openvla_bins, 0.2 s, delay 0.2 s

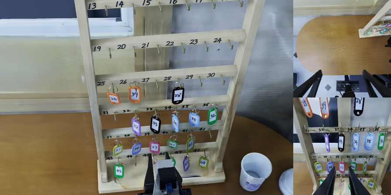R 24 124 868, -11 -87 49, 99 -8 8, 30. L -279 172 662, -2 17 99, 100 0 2, 93. Camera 949, 1 -62 -78

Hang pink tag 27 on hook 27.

129 128 132 128 128 128 84 128 128 128 128 128 128 255
